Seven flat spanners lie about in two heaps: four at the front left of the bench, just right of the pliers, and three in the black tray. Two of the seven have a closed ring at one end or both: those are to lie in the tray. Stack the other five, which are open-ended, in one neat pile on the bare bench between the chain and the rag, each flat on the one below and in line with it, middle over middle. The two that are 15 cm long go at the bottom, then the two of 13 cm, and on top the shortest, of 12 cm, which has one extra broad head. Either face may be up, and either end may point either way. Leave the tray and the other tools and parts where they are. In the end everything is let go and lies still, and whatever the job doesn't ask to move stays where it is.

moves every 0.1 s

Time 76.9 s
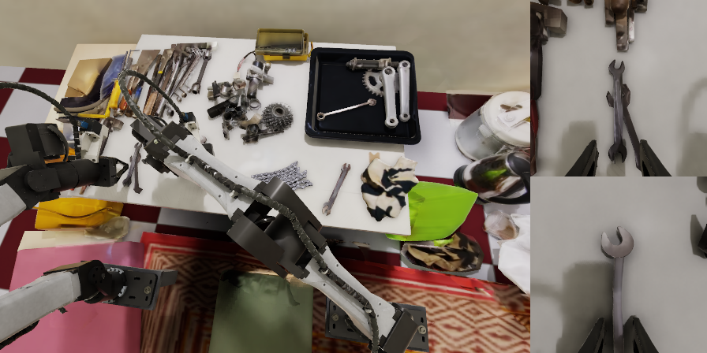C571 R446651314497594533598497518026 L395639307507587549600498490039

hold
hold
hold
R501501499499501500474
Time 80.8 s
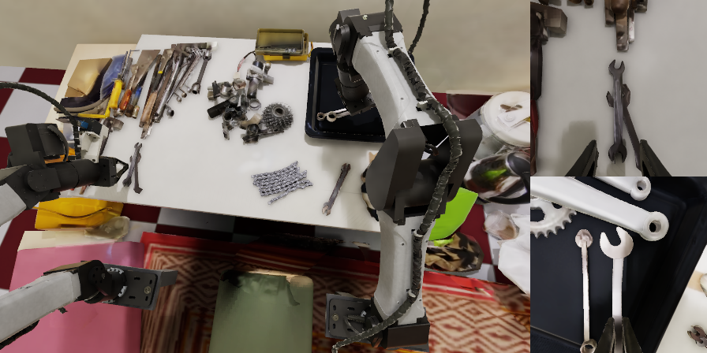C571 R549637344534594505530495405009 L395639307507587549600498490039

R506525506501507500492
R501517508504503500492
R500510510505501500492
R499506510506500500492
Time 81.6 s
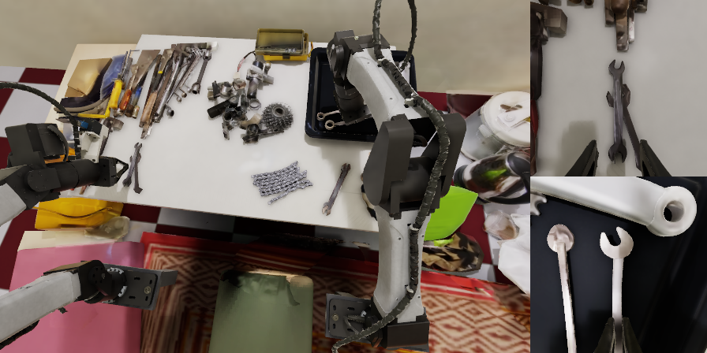C571 R550648345534594503526494404009 L395639307507587549600498490039

R499506508504500500492
R499506508504500500492
R499502509504500500492
R499499508504500500492
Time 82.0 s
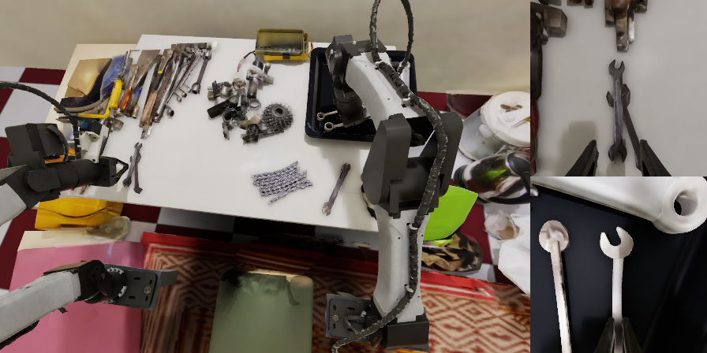C571 R550650345534594503526494404009 L395639307507587549600498490039

R499499507504500500492
R499499507504500500492
R499499507504500500492
R499499507504500500492
R500499505
R500499505
R500499505
R500499505
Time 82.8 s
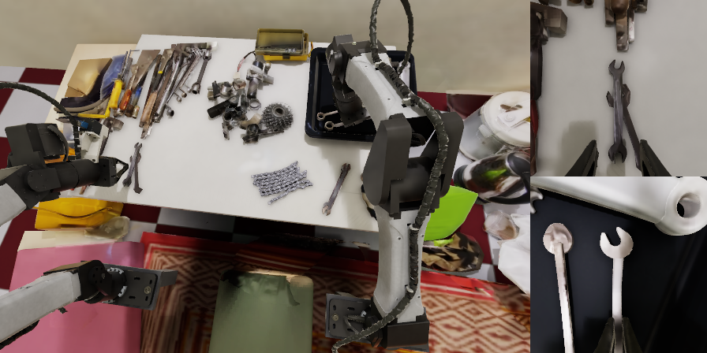C571 R550650346535594505526495403009 L395639307507587549600498490039

R499499503
hold
R499499499
hold
R499499499
R498499499
R498499499
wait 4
R499497499499500501531 L500505503499500501507
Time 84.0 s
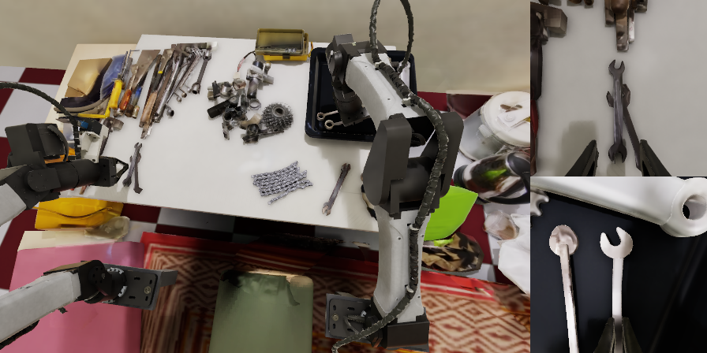C571 R550650346535593506526497403012 L395639307507587549600498490040

R499496500500500501531 L501509506497500501507
R499495501500500501523 L501518511495500501500
R500495501 L501524516494500502500
R500492501 L501519517497499502500
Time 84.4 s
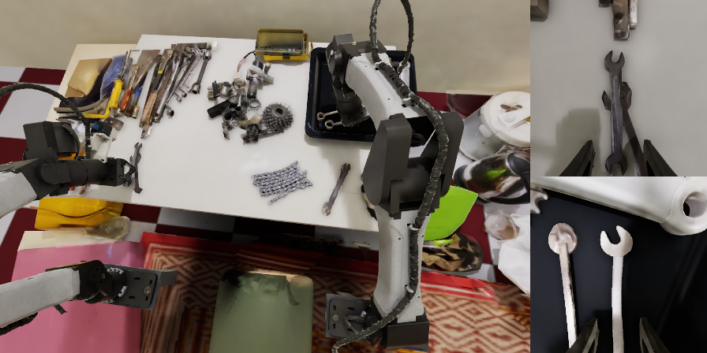C571 R550650346534594506526497403038 L396646308507591541599497490045

R499490501 L500512515
R499470502 L498506512502498501500
R500450502 L498505509
R505439494500497499500 L499507506
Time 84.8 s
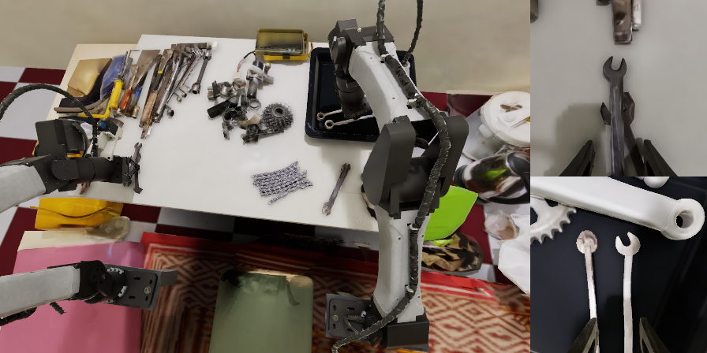C571 R549640349533594511526502403038 L396649310506591542599498490045

R509443480496494498500 L499507504
R515454463493488497500 L499506503
R520448462496483497500 L500506501
R526452457500478497500 L500506499
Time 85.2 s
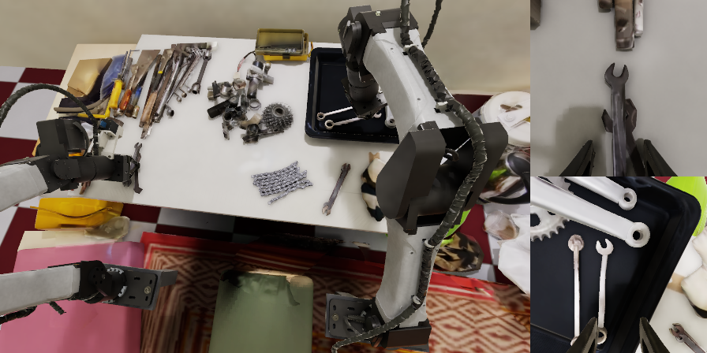C571 R552629339533594507535495407038 L396649312506590543599498490045

R530459461504474497500 L500506498
R531471457505469497500 L500506498
R531475461506466497500 L500506497
R532475462507463497500 L500505497
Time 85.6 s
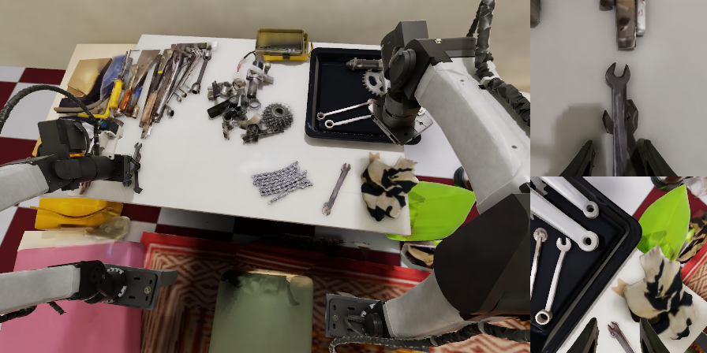C571 R563622318530594513557493418038 L395650312506590543600498491045

R533471462508460497500 L500503498
R533471460509458497500
R532472458508457496500
R528475461507458496500
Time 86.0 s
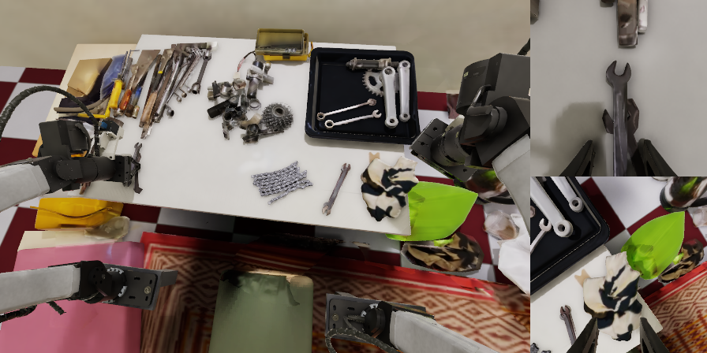C571 R575616299524593528580497440038 L395650311505590542600498491045

R524478463506458496500
R517485471505463497500
R512490477505467497500
R504494486504473498500
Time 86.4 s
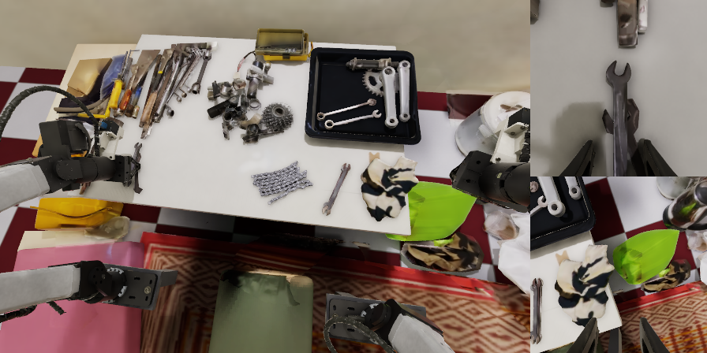C571 R585613286517592536593497464038 L395650311505590542600498491045

R500495491503478499500
R496494497503484499500
R495494499502490499500
R495494500502493499500
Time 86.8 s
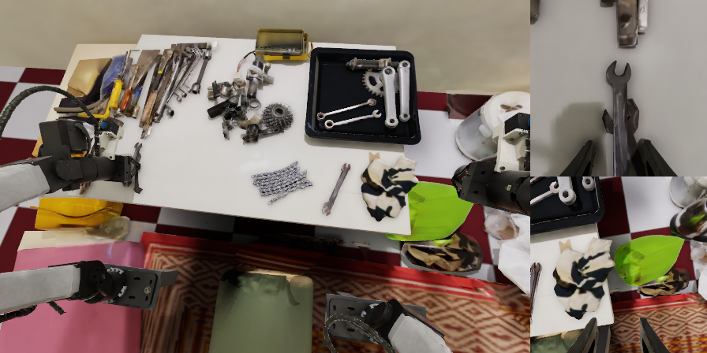C571 R585613285512591539597497476038 L395650311505590542600498491045

R496494500502495499500
R497494500502497500500
R497494501502497500500
R498494501
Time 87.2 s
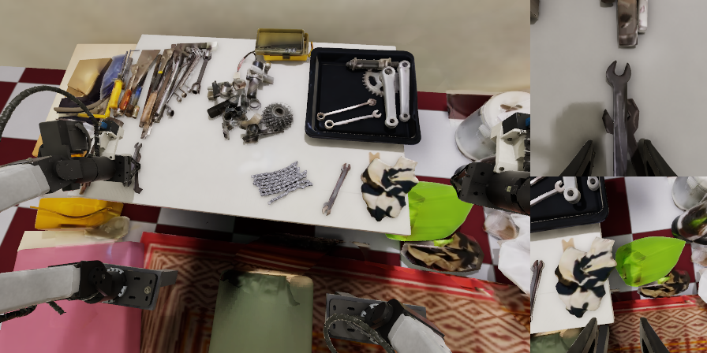C571 R584612284511591540598497479038 L395650311505590542600498491045

R499496501
R500496501
R501497501
R501497501
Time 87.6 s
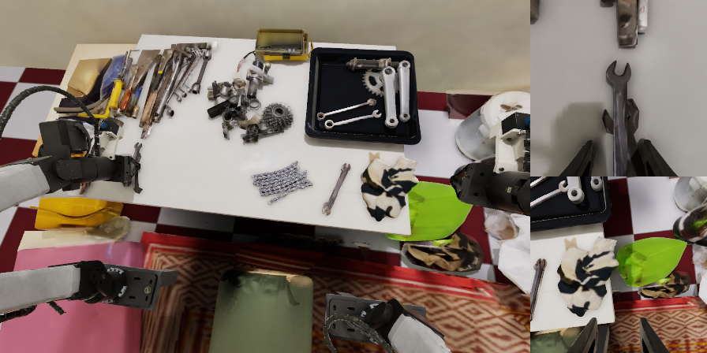C571 R584612284510591540598498480038 L395650311505590542600498491045

R502497501
R501497501
R501497501
R501498501
R501498501
hold
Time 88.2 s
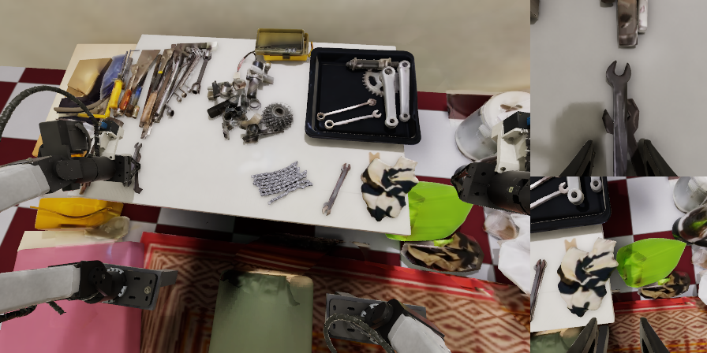C571 R584611284511591541598497480038 L395650311505590542600498491045

hold
hold
hold
hold
L501501499500501500460
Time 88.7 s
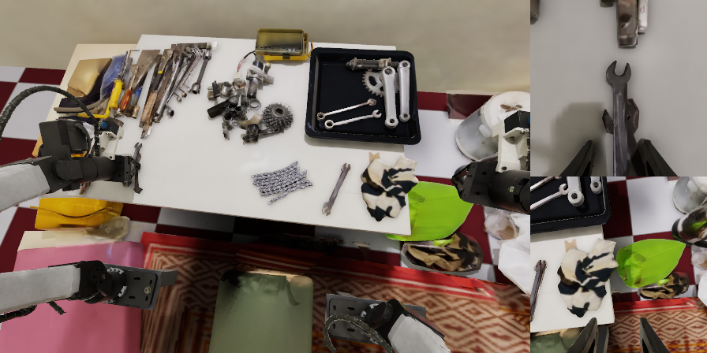C571 R584611285511591541598497480038 L395650311505590543600498491035

L501501499500501500460
L501501499500501500476
L501501498500500500479
L501501498500500500479
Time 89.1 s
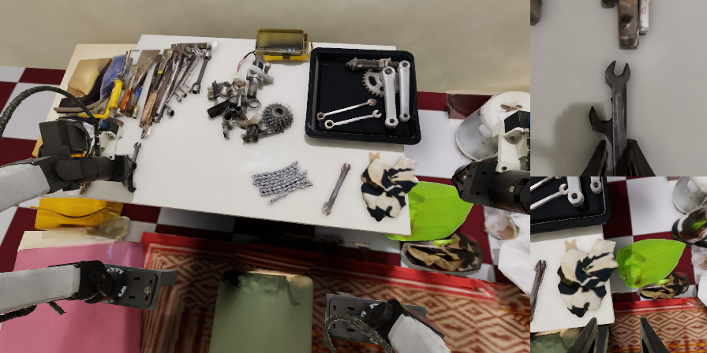C571 R584611285511591541598497480038 L395651312505590543600499491022

L501501498500500500479
L501501498
L501501498
L501501498
L501501498
L501501498
L501501498
L501501498
L501501498
L501501498
L501491498
L501480498
L503466498
L504451502
L517449504504502500490
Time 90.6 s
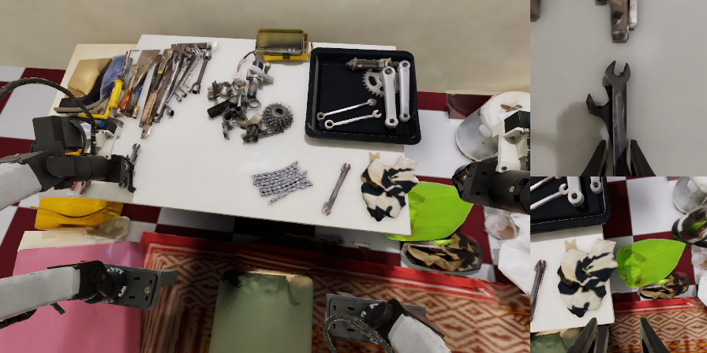C571 R584611285511591541598497480038 L397644310506592540599498490022

L531455502504502500490
L552472493502503500490
L565483490502502500490
L571485491504501500490
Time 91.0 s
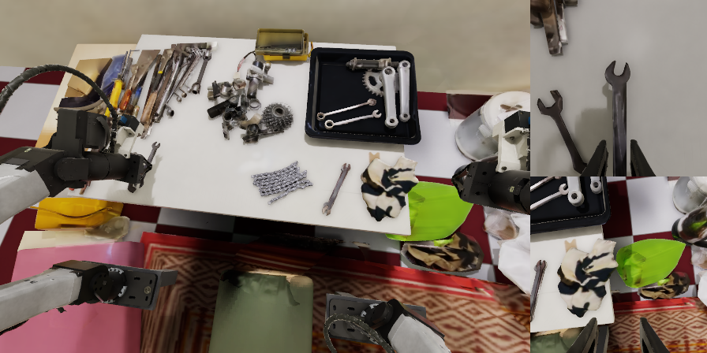C571 R584611285511591541598497480038 L416639306511592537597498477022

L571485494505498500490
L570484496506496499490
L572483500506495499490
L574483501507495498490
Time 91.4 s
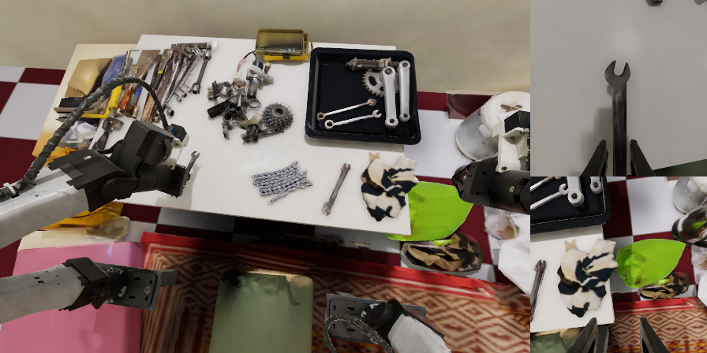C571 R584611285511591541598497480038 L442639299512593535595499468022

L576483502507496498490
L577483501507496497490
L578483500506497497490
L579483499506497497490
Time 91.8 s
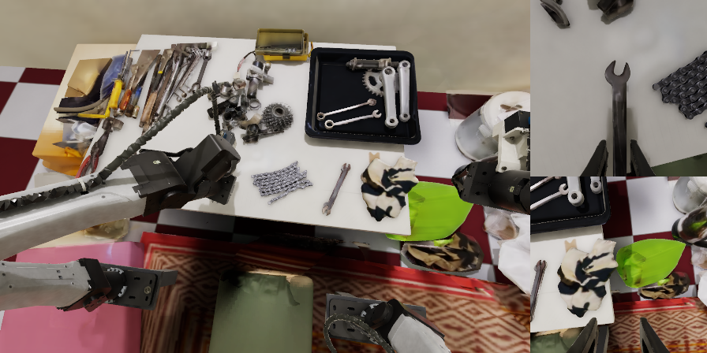C571 R584611285511591541598497480038 L468639295514593535593500463022

L579484498506498497490
L578485497505499497490
L578486496505500497490
L575486496505500498490
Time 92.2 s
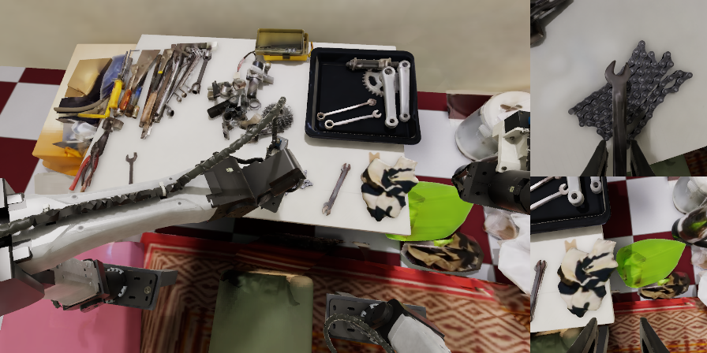C571 R584611285511591541598497480038 L496638291517592535591499458022

L572486496504500498490
L558486497504500499490
L544487499504499500490
L526488501503498501490
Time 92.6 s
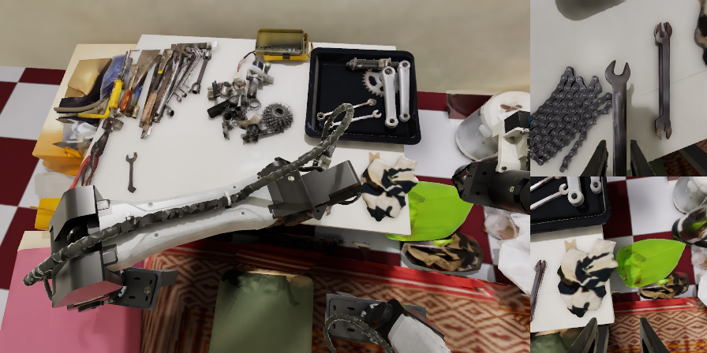C571 R584611285511591541598497480038 L516638288520591535589498454022

L517489503503498501490
L507489505503497500490
L503489507504497500490
L502488507504497499490
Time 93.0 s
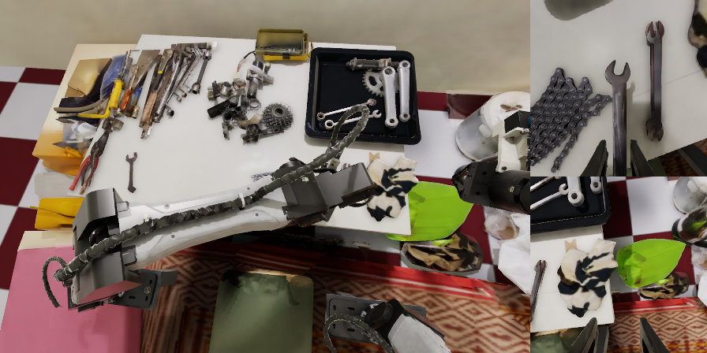C571 R584611285511591541598497480038 L518638287518592534589500454022

L504487507504497498490
L505487507504498497490
L505487507504498497490
L505489507504498497490
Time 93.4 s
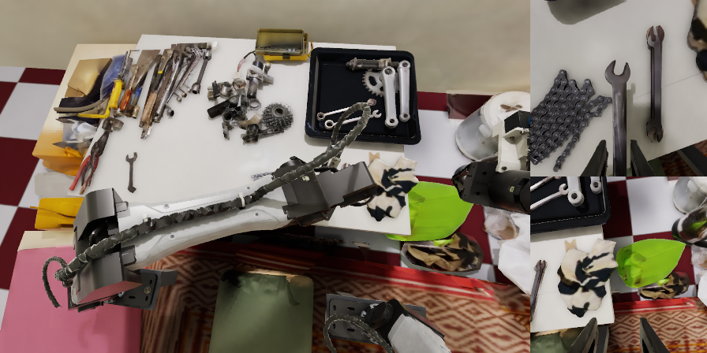C571 R584611285511591541598497480038 L518637288518592536589500455022

L503491505503498498490
L502494503
L501497501
hold
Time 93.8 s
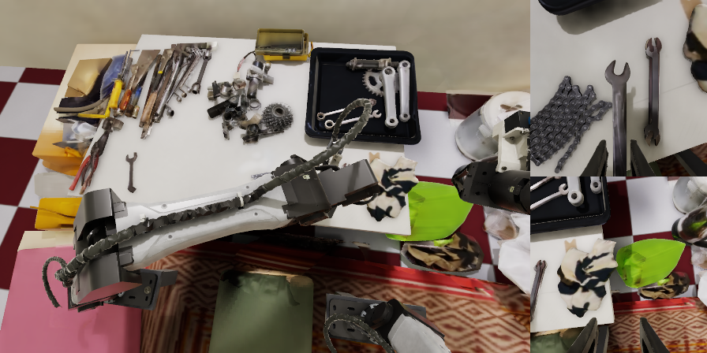C571 R584611285511591541598497480038 L519635289519590538590500457022

hold
hold
L505502501
L511505502
L524512504
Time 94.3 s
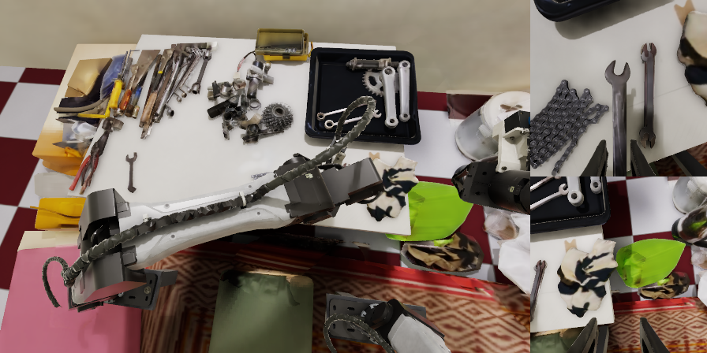C571 R584611285511591541598497480038 L522635290520590539590499457022

L532520504
L533528504498501503490
L527532502498501504490
L512529500498501505490
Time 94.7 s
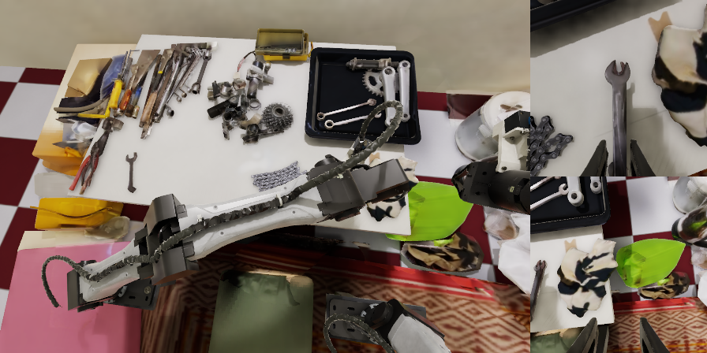C571 R584611285511591541598497480038 L535642292522589539590497456022

L501523498498500505490
L495516498498500504490
L497511499
L499508499
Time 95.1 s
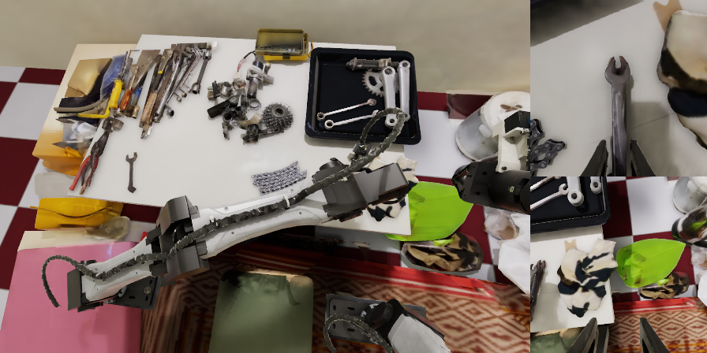C571 R584611285511591541598497480038 L535645291519590538590500456022

L499508500
L499507500
L499507500
L499506500
L499507500
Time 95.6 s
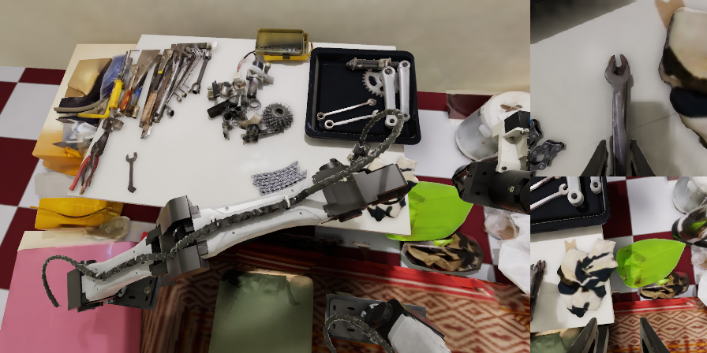C571 R584611285511591541598497480038 L534646291518591538590500456022

L500505500
L500503500
hold
L500502500
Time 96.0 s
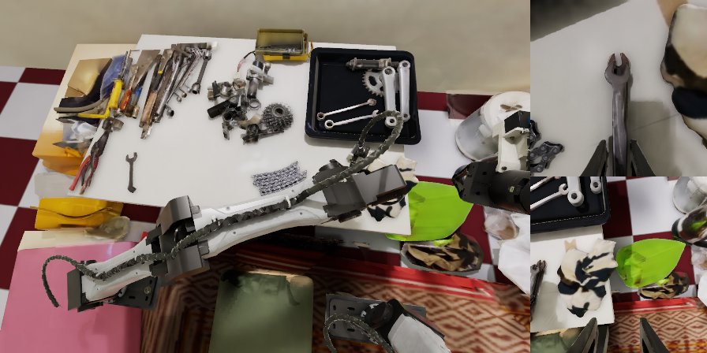C571 R584611285511591541598497480038 L534647291518591538590500456022

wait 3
L500503499
L500504499
L500504499
hold
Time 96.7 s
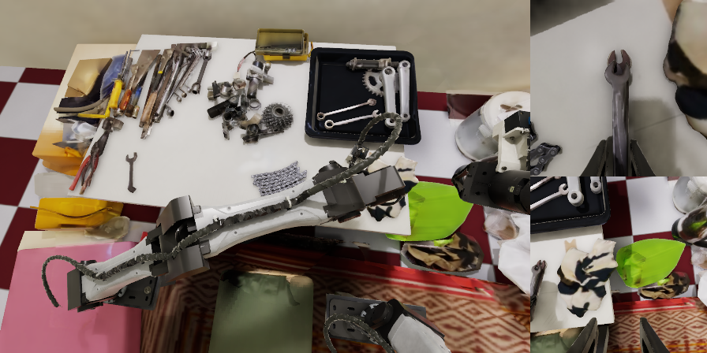C571 R584611285511591541598497480038 L534648291518591538590500456022

hold
hold
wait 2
L500500500500500500518
L500500500500500500518
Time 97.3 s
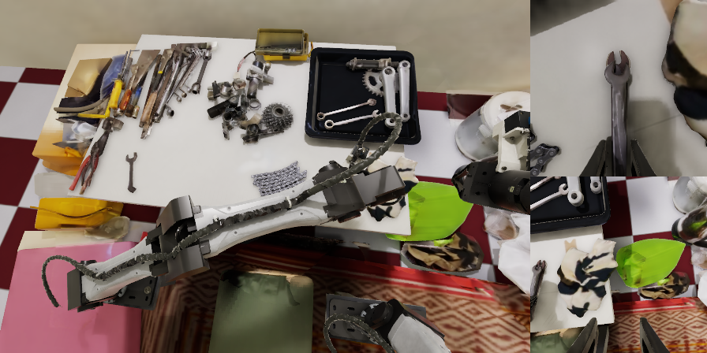C571 R584611285511591541598497480038 L534648291519591538590500456031

L500500500500500500516
hold
L498492500
L498484499
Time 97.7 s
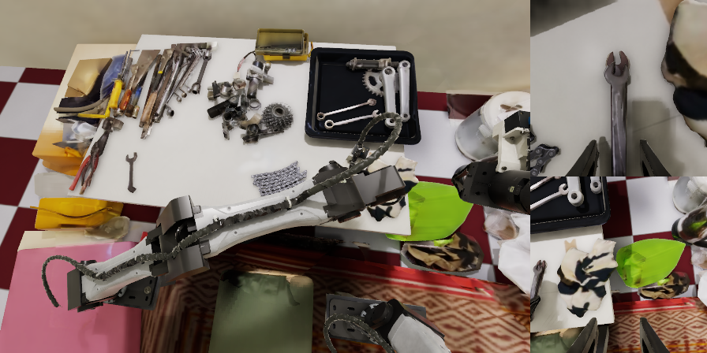C571 R584611285511591541598497480038 L534648291518591538590500456039

L493463497
L488442496
L475441498500498500500
L463443499500496500500
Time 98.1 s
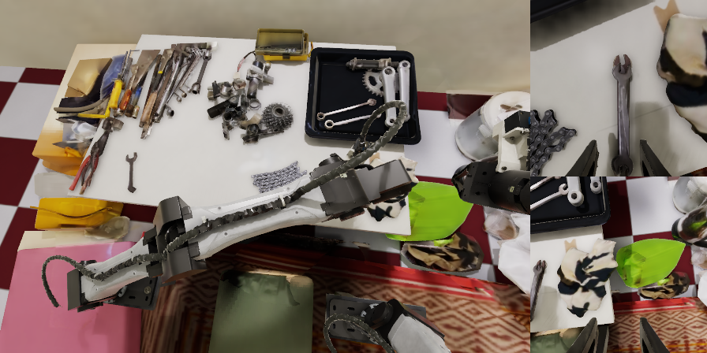C571 R584611285511591541598497480038 L531639290517591537590501456039

L444457502501492499500
L436470508503489496500
L428484515504487494500
L432489520506486492500
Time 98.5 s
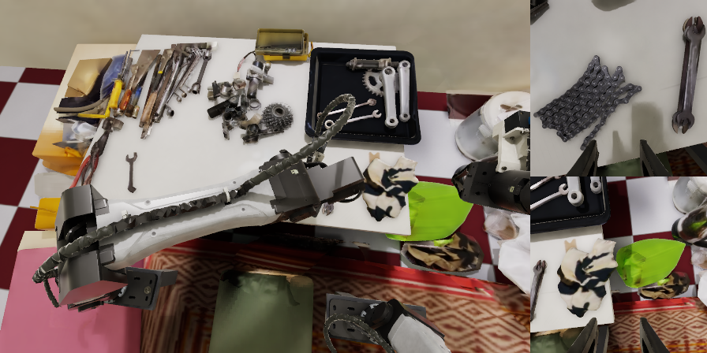C571 R584611285511591541598497480038 L506636289508593536593506464039

L435489521508486490500
L435488520509486490500
L434486519509486491500
L433487519509486492500
